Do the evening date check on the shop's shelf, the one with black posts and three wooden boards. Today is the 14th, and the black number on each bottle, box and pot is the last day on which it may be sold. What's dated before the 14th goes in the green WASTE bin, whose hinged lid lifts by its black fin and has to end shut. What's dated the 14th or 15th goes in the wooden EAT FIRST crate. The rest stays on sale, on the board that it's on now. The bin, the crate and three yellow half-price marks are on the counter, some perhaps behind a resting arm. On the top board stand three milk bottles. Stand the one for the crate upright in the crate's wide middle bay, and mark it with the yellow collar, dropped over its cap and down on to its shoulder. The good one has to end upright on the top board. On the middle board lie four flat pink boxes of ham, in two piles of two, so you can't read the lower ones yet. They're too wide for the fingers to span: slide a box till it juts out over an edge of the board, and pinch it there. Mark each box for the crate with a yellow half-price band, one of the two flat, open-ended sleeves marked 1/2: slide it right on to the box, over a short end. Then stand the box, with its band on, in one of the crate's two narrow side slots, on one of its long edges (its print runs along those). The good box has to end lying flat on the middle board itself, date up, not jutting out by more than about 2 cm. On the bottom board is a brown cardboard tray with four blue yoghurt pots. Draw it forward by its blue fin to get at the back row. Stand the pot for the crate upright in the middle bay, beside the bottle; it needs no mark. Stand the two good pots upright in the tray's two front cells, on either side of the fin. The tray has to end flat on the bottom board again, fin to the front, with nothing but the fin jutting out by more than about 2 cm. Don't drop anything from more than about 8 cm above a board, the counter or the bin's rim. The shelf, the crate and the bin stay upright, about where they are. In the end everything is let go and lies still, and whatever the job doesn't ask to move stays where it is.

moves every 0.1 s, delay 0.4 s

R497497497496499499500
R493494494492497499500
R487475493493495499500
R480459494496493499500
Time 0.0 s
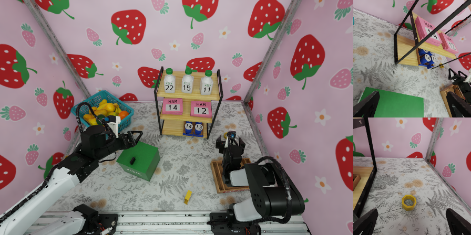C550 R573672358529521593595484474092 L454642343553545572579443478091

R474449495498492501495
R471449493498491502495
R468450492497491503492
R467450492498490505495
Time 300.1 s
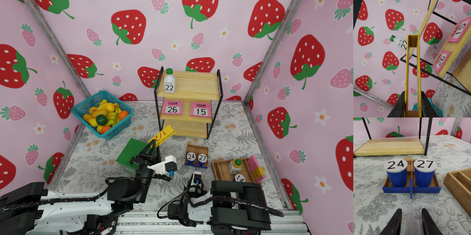C550 R524688312515527595599500484026 L480623323524482595543590506017

R484500518501497504500
R488500520501498503500
R492500520501499503500
R497500517
R497501515500500503500
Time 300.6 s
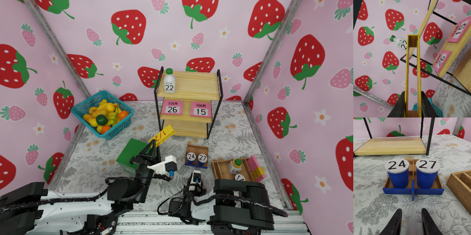C550 R524688315514527595599500485026 L480623323524482595543590506017

R494502513499499504500
R497504512498500503500
R497506510498499502500
R497508509498499502500
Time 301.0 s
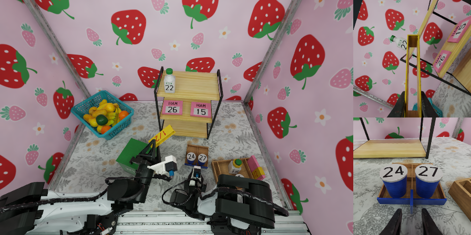C550 R524688319515525596599499485026 L480623323524482595543590506017

R498508509498499502500
R498508509498499502500
R497506509498499503500
R495506507498499503500
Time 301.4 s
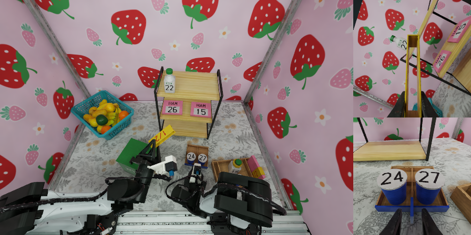C550 R525689322516525595599498483026 L480623323524482595543590506017

R494504505498499504500
R494504503498498504500
R494504503498499504500
R494504503499499504500
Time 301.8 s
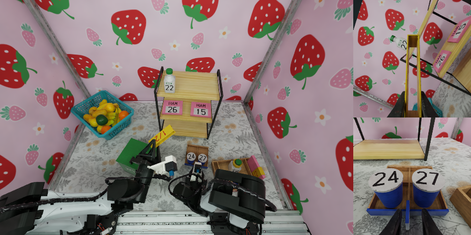C550 R527690324518525595598497482026 L480623323524482595543590506017

R495504503499499504500
R495503503499499503500
R496501502
R497500501
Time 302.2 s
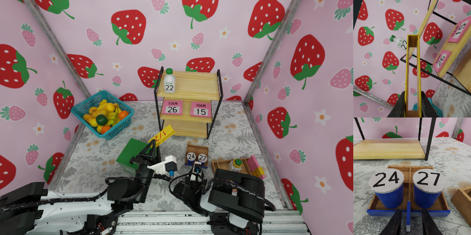C550 R526690324517526595599497483026 L480623323524482595543590506017

R498500501
hold
R499500500500500500474
R500500500500500500474
